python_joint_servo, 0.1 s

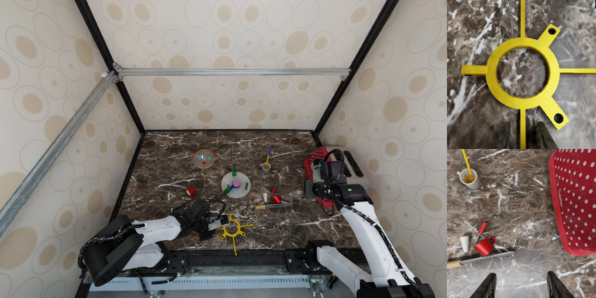R joints 2 53 53 -58 5 7, 238 -311 189, 53 -6 -85, -11 -99 0, 51. L joints -46 72 16 0 24 31, 126 76 14, 6 -64 -76, -99 -10 0, 25. Camera -120 66 885, 63 -2 -77, -2 -100 1
right.servo_j([0.034, 0.932, 0.933, -1.010, 0.095, 0.128])
right.gripper.move(0.051)
left.servo_j([-0.800, 1.262, 0.275, 0.007, 0.412, 0.535])
left.gripper.move(0.025)

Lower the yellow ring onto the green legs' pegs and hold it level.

right.gripper.move(0.050)
left.servo_j([-0.804, 1.265, 0.279, 0.003, 0.398, 0.533])
